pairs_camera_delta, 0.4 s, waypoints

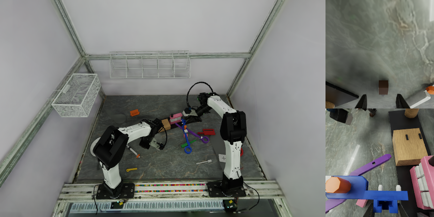R 163 86 902, -70 59 40, -27 -74 62, 26. L -117 238 882, -24 54 81, -33 73 -59, 36. Camera 871, 1 -64 -77

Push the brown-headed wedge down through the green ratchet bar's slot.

R: position x=-3 y=+1 z=-1 rotation rx=+0.1 ry=-0.3 rz=-0.4 grip=-12 | L: position x=-7 y=+14 z=+14 rotation rx=-0.4 ry=-0.6 rz=+0.3 grip=+1
